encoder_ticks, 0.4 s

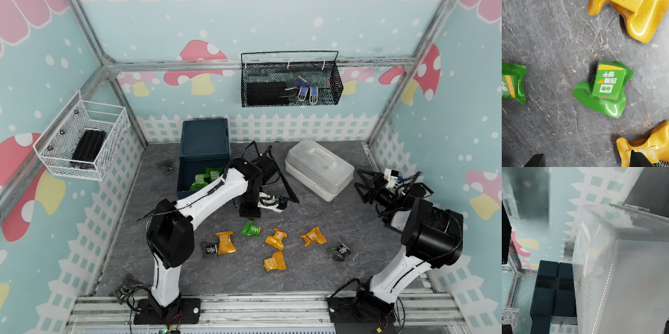R joints -31 106 41 53 -66 68, 413 -373 143, 81 58 -9, 4 -21 -98, 90. L joints -44 112 102 -75 0 55, 285 36 132, 5 -7 -100, -99 13 -6, 51. Camera -119 45 883, 63 0 -78, -1 -100 0
1697,3249,2511,2656,1293,2825,90,1548,3321,3204,1198,2053,2672,51

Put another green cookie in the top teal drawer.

1697,3249,2511,2656,1293,2825,90,1511,3367,3152,1229,2041,2814,51
